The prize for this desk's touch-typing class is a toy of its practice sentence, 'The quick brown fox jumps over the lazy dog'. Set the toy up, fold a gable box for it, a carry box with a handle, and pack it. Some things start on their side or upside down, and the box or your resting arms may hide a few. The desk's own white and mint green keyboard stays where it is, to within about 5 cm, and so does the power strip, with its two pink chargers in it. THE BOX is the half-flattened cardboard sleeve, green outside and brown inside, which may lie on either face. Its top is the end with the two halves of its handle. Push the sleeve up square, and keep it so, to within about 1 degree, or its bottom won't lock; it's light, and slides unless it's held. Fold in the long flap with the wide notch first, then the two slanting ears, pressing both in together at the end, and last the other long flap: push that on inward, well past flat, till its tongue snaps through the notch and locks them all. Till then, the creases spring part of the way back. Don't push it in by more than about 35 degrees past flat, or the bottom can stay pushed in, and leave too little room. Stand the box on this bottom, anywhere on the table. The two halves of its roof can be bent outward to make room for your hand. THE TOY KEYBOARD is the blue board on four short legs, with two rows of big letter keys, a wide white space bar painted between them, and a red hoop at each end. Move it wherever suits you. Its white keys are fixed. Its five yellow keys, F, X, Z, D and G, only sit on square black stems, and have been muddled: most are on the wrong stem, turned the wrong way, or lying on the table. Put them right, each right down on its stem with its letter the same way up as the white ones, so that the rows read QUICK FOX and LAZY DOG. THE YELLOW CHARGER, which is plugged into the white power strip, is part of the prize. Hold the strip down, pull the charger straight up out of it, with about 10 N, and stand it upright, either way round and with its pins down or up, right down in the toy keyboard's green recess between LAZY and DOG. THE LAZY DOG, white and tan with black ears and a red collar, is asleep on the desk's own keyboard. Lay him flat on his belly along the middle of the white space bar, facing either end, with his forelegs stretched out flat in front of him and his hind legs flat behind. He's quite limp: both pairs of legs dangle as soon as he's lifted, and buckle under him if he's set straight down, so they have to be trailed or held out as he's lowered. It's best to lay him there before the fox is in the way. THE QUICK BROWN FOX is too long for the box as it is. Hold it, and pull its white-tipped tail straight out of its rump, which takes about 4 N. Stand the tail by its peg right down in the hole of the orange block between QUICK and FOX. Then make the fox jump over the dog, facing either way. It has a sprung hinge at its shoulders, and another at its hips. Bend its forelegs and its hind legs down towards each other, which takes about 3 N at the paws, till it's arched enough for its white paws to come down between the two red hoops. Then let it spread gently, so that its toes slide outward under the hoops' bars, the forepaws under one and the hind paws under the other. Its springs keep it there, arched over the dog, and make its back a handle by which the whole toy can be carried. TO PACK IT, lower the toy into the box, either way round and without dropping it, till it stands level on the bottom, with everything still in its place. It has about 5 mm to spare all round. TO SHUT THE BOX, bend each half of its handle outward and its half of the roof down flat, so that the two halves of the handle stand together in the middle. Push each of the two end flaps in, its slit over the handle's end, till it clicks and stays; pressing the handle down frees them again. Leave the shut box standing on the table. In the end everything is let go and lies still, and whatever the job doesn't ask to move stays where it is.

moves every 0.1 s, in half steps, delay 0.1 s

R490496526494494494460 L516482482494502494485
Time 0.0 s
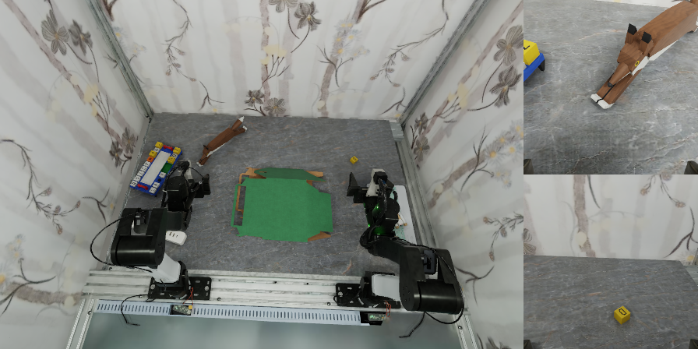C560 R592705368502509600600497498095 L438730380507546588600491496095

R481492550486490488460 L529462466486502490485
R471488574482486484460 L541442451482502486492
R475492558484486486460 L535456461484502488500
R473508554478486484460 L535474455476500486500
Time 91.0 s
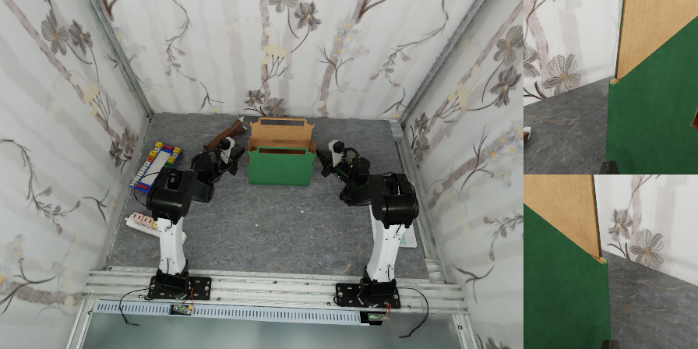C560 R555718402434504575575502566000 L484718403571508570570496429000

R504480504 L496480504508496500500
R504480504 L496480504506496500500
R504480504 L496480504506498500500
R504480504 L498480502506498500500
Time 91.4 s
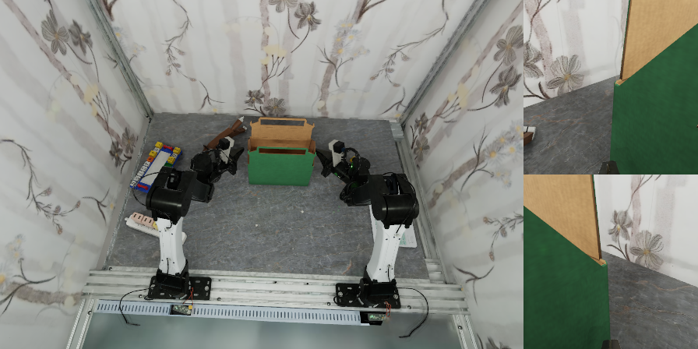C560 R555717402434504575575502566000 L484718403571508570571496429000

R504482504 L498482502506498500500
R502482502 L498484502
R502482502 L498484502
R520484492 L472484488
R538484483 L444484475
R552486473 L421482465
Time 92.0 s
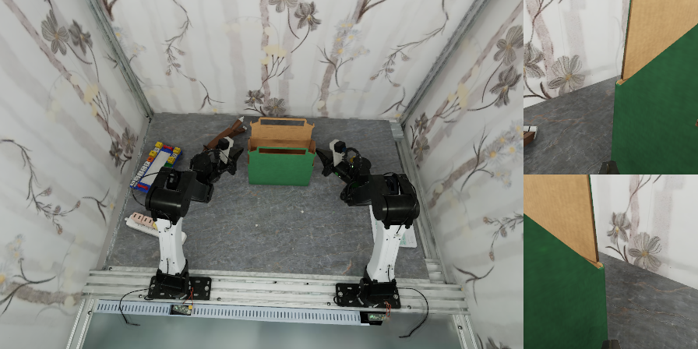C560 R557717402435503576576502565000 L481718402570508571572496430000

R538486477 L444476473508502500500
R536488471 L450476475502500504534
R537488463502494500500 L450482471496498508534
R541490463502494500500 L450490471490496510522
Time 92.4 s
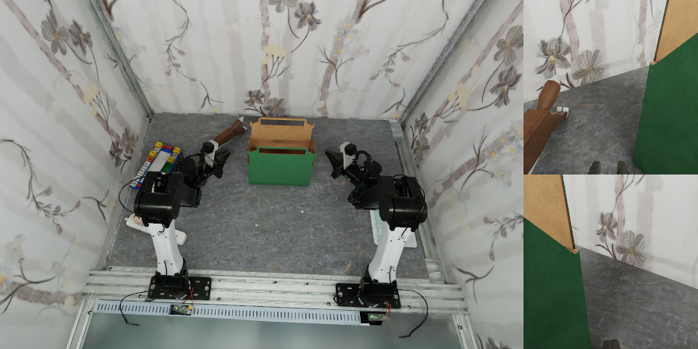C560 R565716399437503578578502563000 L469717399566509574575496434022

R526488476504494500500 L438502477480490516500
R504488486504492500500 L436516481468484520500
R488494490502492500500 L434528477460482525500
R488496490502494500500 L428536477454478527500
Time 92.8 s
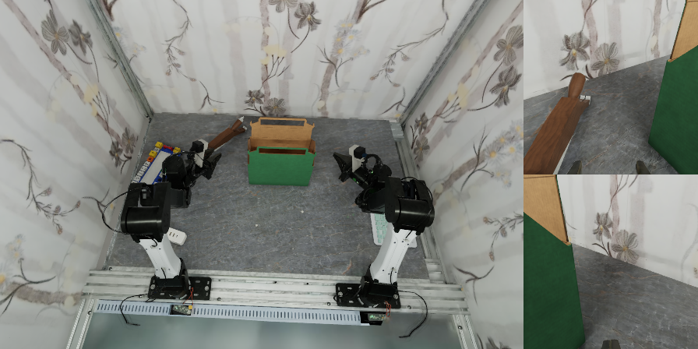C560 R571715396437502578578502563000 L458712395560518578580499439033

R490496492 L424546477448478527500
R490496494 L420548481446476527500
R490496494 L420538481446478529500
R490496494 L420534479448480529500
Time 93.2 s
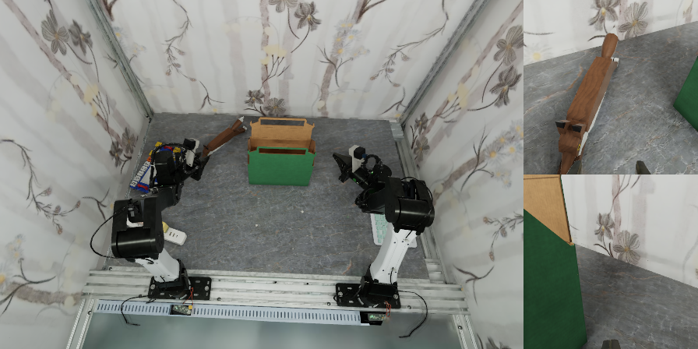C560 R571715396437502578578501563000 L446715393546540579587498450033

R490496494 L422532473446482529500
R490498494 L422532469444484529500
R490498494 L421532465444486527500
R492496496 L423530463442488527500
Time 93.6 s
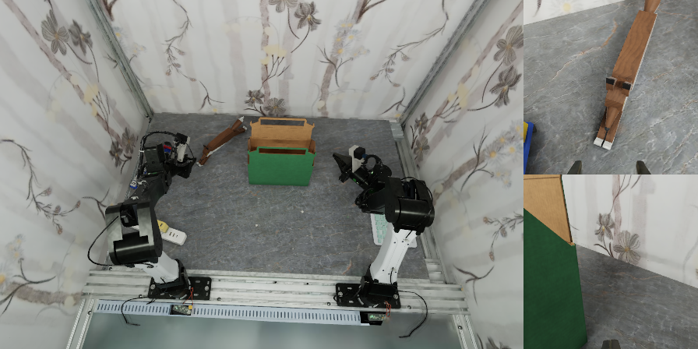C560 R571715396437502577578501563000 L434716392532562572591501459033

R492496496 L423536461440490525500
R492496496 L423544459436490523500
R492496496 L423548453432492519500
R492496496 L425544451432494517500
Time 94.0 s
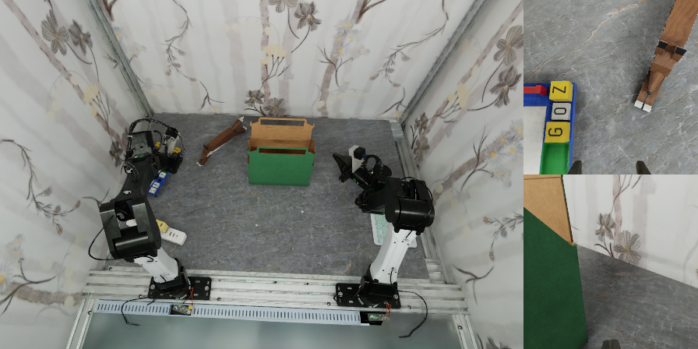C560 R571715396437502577577501563000 L421716391518579558594504465033

R492496496 L451538455448498511500
R496498498 L459534455450502509500
R496498498 L465532455452502507500
L461524467456502507500
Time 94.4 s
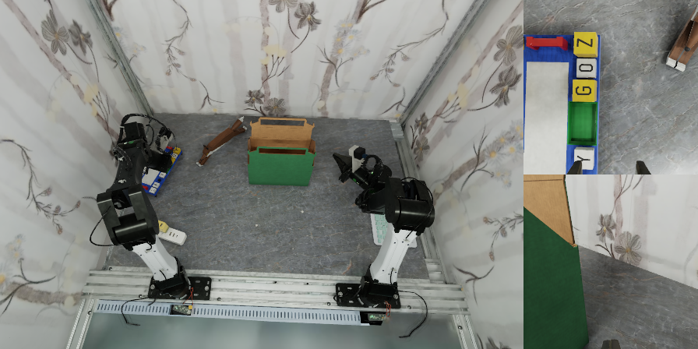C560 R571715395436502577577501564000 L412718388511591540594504466033

L469522466464500505500
L479528466468502500500
L488530472472502500500
L488532478474502498500
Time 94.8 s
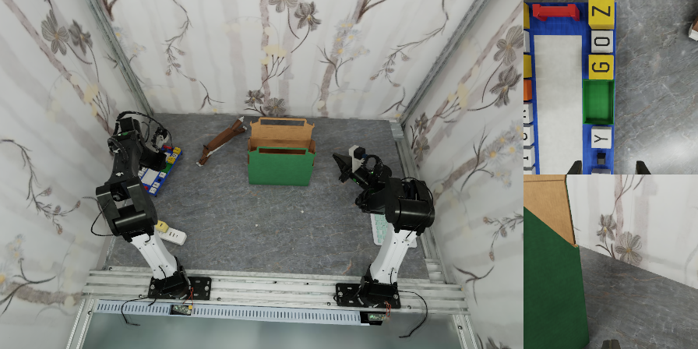C560 R571715395436502577577501564000 L407720386507596528594503466033

L488530482478502498500
L488528484480500498500
L488526484480500500500
L490524486482500500500
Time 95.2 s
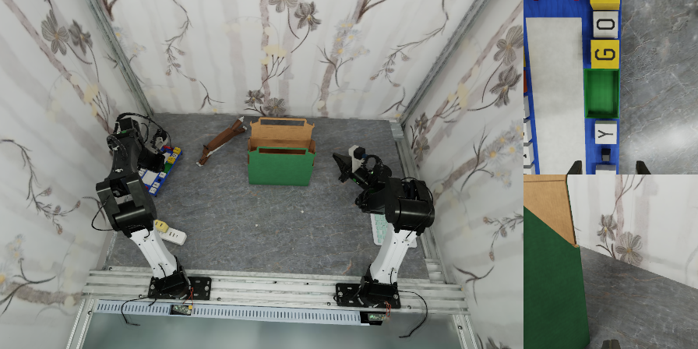C560 R570715395436502577577501564000 L405723385507597522594501465033

L494520488484500498500
L496516486486500498500
L498514488488500498500
L500512488490500498500
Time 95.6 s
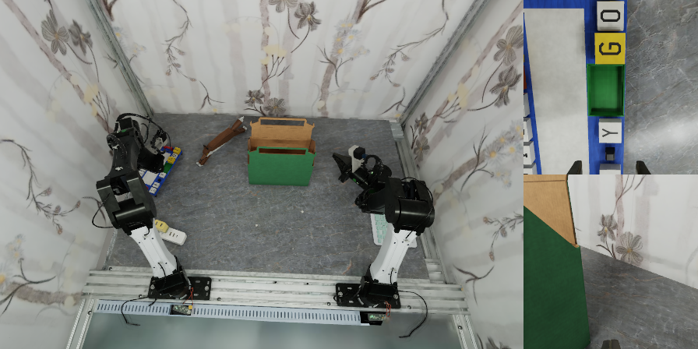C560 R570715395436502577577501564000 L404724385506598519594501465033

L502512490490500498500
L502512490490500496500
L502512490490500496500
L502512490490500496500
L502512490490500496500
L502512490490500496500
L502512492492500498500
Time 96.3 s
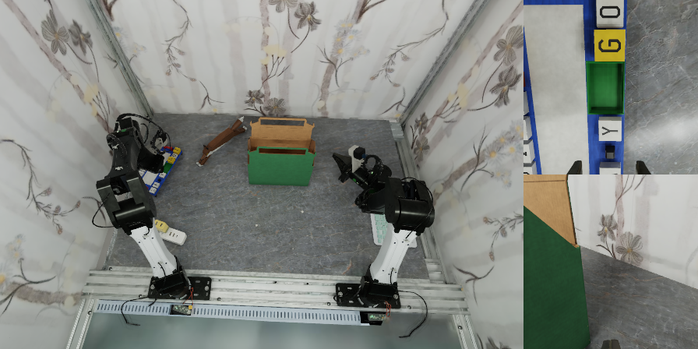C560 R570715395436502577577501564000 L403724384506598517594500465033

L502508492494500498500
L502504496
hold
hold
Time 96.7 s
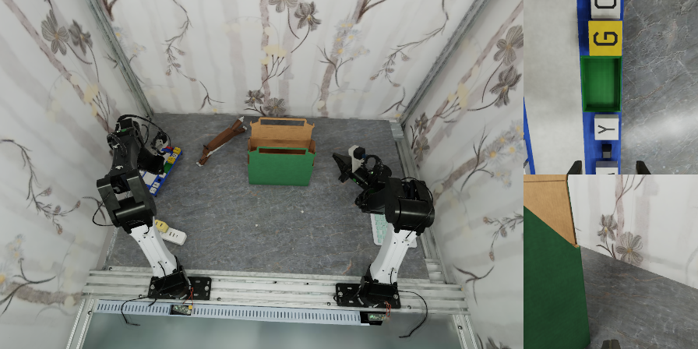C560 R570715395436502577577501564000 L404725383507599514594498465033

hold
L500520500
L498534500
L500536500
L500542500
L500542502
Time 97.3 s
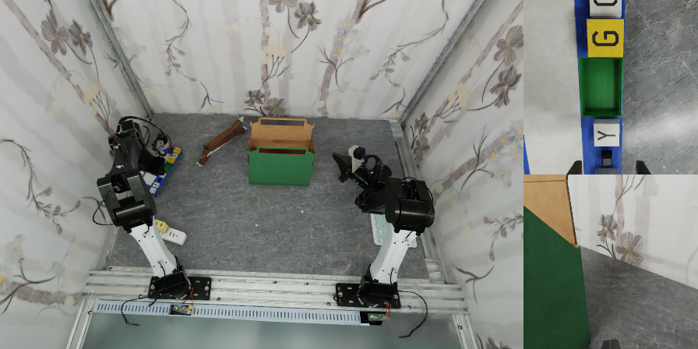C560 R570715395436502577577501564000 L404728383508599514594498465033

L500540502
L502536502
L502532502
L502530502
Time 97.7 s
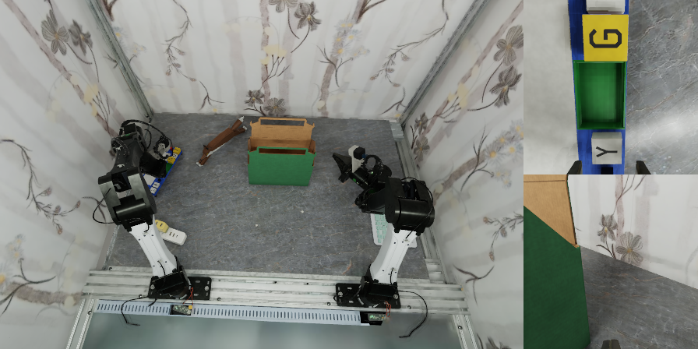C560 R570715395436502577577501564000 L403733384508599514594498465033

L502530500
L504528500
L504522498
L504516498
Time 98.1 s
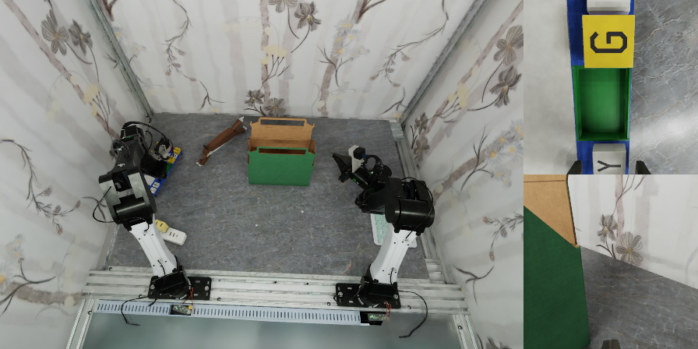C560 R570715395436502577577501564000 L403735384508599514594498465033

L504514496
L504514496
L504510494498498500467
L504508494498498500467
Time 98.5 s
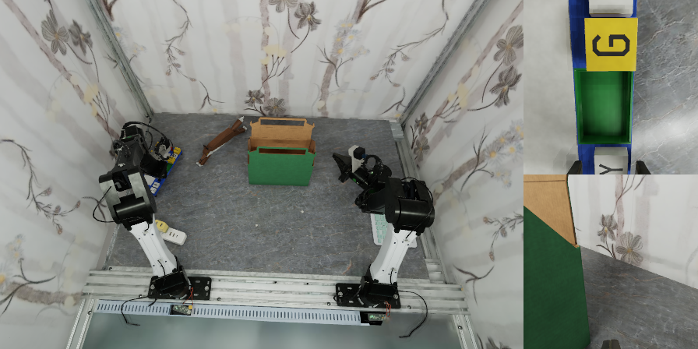C560 R570715395436502577577501564000 L403735384508599515594498465027

L504508494498498500481
L504508494498498500480
L504508494498498500480
L504508494
L504508494
L504508494
L504508494
L504508494
L504478494
L502450494
L502422494
L502396500
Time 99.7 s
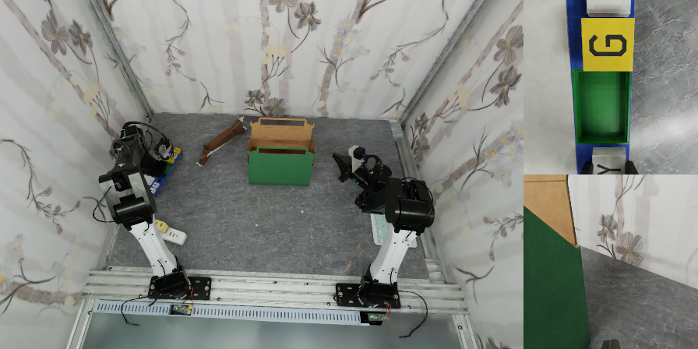C560 R570715395436502577577501564000 L403734383508599513594497465020

L500408508506500502490
L500430508508500502490
L520434476506502502490
L535418447508504502490
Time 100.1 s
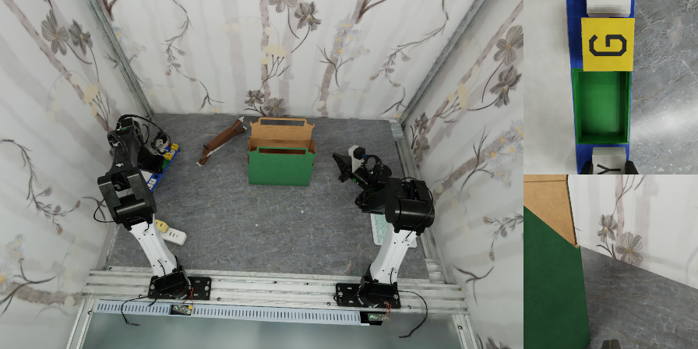C560 R570715395436502577577501564000 L403727383508599510594496466020

L549406433510506504490
L555398435514508504490
L553412451514508504490
L555432453512510502490
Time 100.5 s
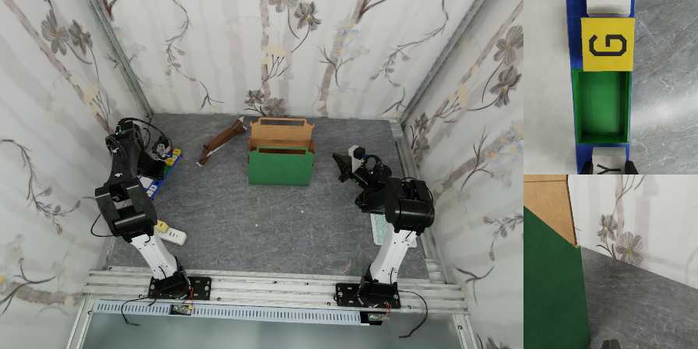C560 R570715395436502577577501564000 L409718372508599509593495464020

L557444449508510502490
L555450449508510502490
L559444449510514502490
L561444449512516502490
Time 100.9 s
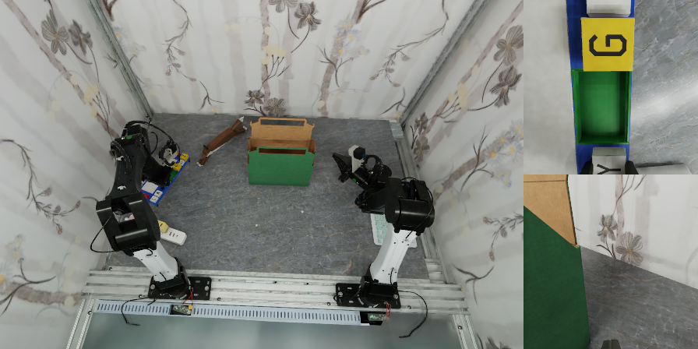C560 R570715395436502577577501564000 L418714363509599508591495459020

L557450451512514502490
L561454449510518500490
L565458447510518500490
L561462451508518500490
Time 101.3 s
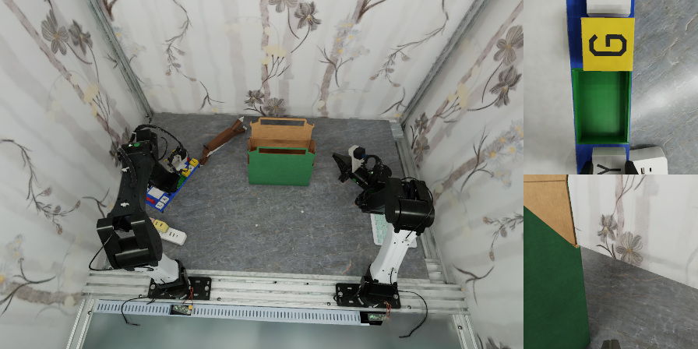C560 R570715395436502577577501564000 L427709355509599508587496451020

L565466449508522500490
L567468449508524500490
L563474453508524500490
L565476453508528498490
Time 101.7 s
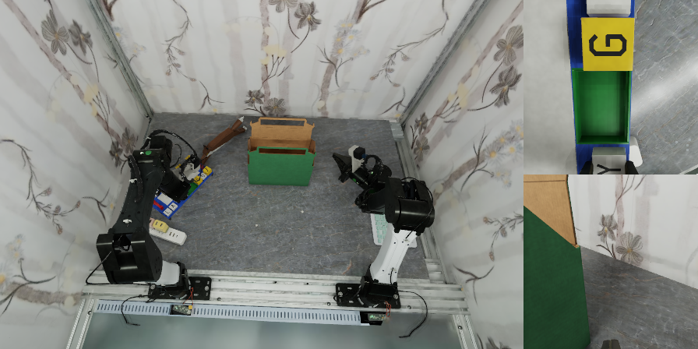C560 R570715395436502577577501564000 L437707347510599507580496440020

L567480453510530498490
L563482457510528498490
L567486457508532498490
L569488459508534498490
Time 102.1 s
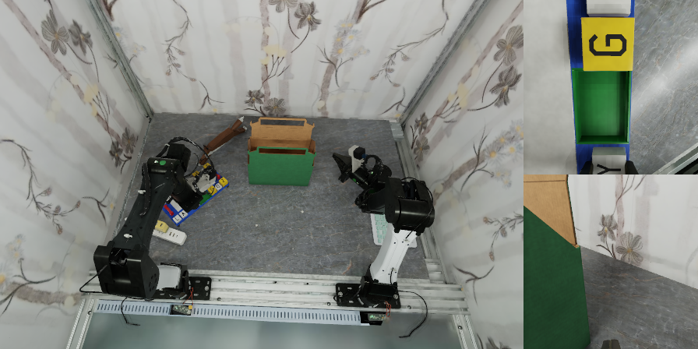C560 R570715395436502577577501564000 L448707339511599505569496428020

L559490467508530498490
L561494467510530496490
L565496467510532496490
L560494473510528494490
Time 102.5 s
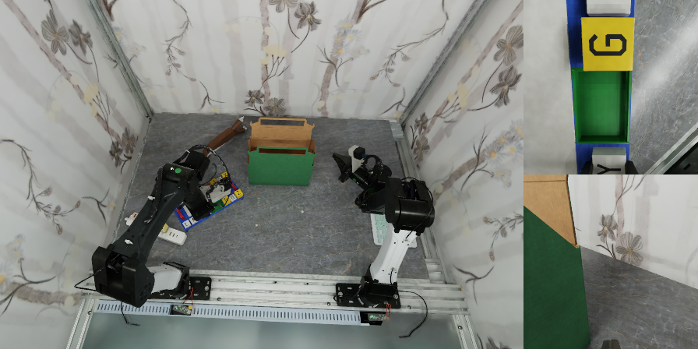C560 R570715395436502577577501564000 L458708333511599501554495416020

L568498479512530492490
L572500481512530492490
L568500483512528492490
L574504483510530490490
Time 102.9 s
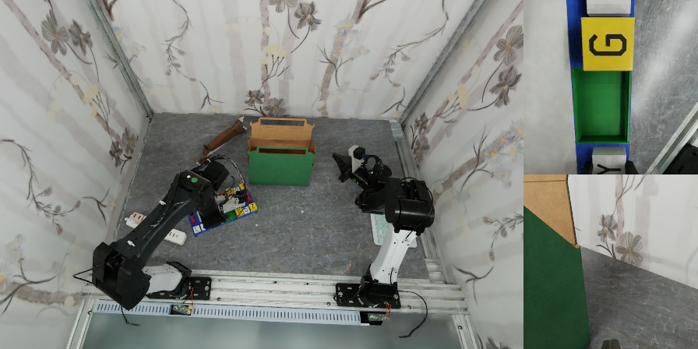C560 R570715395436502577577501564000 L467711327511599499538495408020

L576512487510528492490
L576516487508526492490
L582520487508528492490
L584520489508526490490
